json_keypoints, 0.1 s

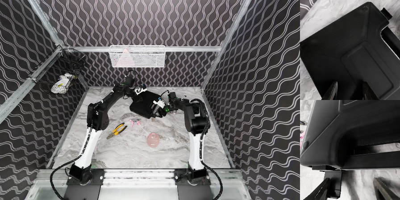R 435 -115 26, 10 74 -67, 84 -43 -34, 69. L 542 17 80, 29 -52 -80, -88 -48 0, 41. Camera -56 -62 799, 63 0 -78, 0 -100 0
{"right": {"points": [422.9, -202.9, 106.1, 397.8, -95.6, 40.9, 472.4, -133.7, 10.5]}, "left": {"points": [507.6, 79.6, 176.5, 515.4, 2.4, 80.0, 568.9, 31.9, 80.0]}}

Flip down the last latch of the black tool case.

{"right": {"points": [417.5, -208.4, 84.1, 389.4, -104.0, 15.2, 463.1, -144.6, -17.3]}, "left": {"points": [497.6, 67.9, 202.7, 500.7, -11.8, 107.9, 555.8, 16.9, 105.9]}}
